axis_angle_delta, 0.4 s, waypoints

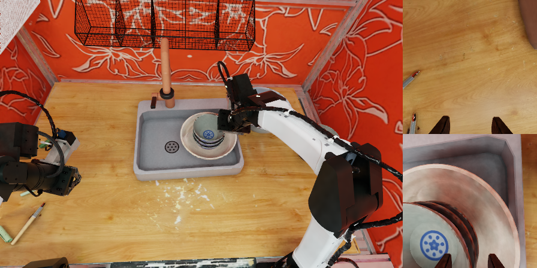R 428 -135 122, 39 17 -91, 1 -98 -18, 34. L 239 306 145, 37 -9 -93, -25 -97 0, 39. Camera 0 0 717, 56 -7 -83, -3 -100 7

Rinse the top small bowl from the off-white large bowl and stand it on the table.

right position: 0.0 0.0 0.2; rotation: 0.52 -0.85 -0.02 0.4; gripper: 2.8
left gripper: 3.8
